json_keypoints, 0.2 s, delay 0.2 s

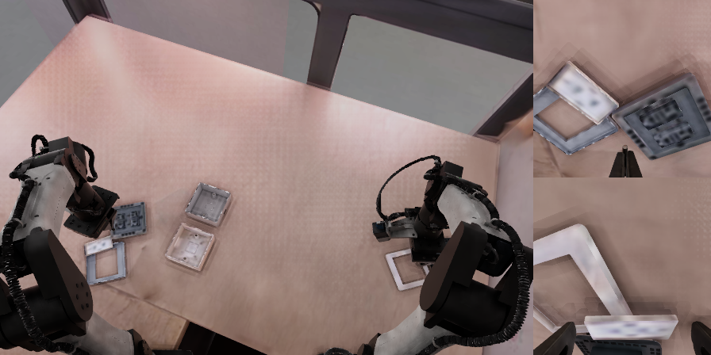R 272 -383 20, -14 -14 -98, 99 -8 -13, 88. L 283 344 69, -6 -2 -100, 94 -35 -5, 2. Camera 21 -5 839, 46 -1 -89, 2 -100 2
{"right": {"points": [288.6, -365.6, 137.3, 218.4, -378.1, 26.6, 325.3, -387.1, 12.7]}, "left": {"points": [290.8, 345.9, 188.3, 293.8, 340.2, 68.0, 273.1, 347.9, 69.1]}}

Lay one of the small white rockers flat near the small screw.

{"right": {"points": [287.6, -365.7, 131.5, 217.1, -377.2, 20.8, 324.5, -386.2, 6.7]}, "left": {"points": [288.4, 344.7, 207.0, 295.6, 340.5, 86.8, 276.8, 347.4, 87.1]}}
